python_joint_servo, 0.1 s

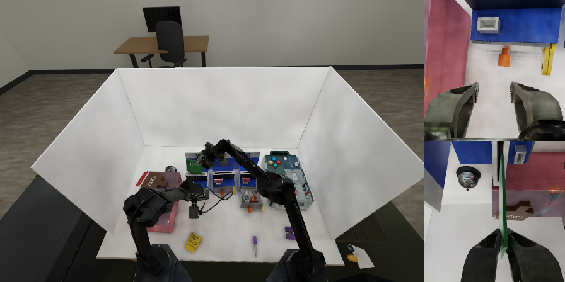R joints 33 41 -35 -140 -61 -68, 457 160 241, 1 70 -71, -100 2 0, 3. L joints -31 11 40 38 34 115, 331 184 99, 32 23 -92, 7 -97 -22, 42. Camera -123 36 1010, 69 4 -72, 3 -100 -3
right.servo_j([0.569, 0.718, -0.611, -2.452, -1.072, -1.180])
right.gripper.move(0.003)
left.servo_j([-0.536, 0.189, 0.705, 0.667, 0.600, 2.008])
left.gripper.move(0.042)

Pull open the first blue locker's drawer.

right.servo_j([0.576, 0.718, -0.606, -2.447, -1.068, -1.185])
right.gripper.move(0.000)
left.servo_j([-0.511, 0.339, 0.637, 0.793, 0.519, 1.980])
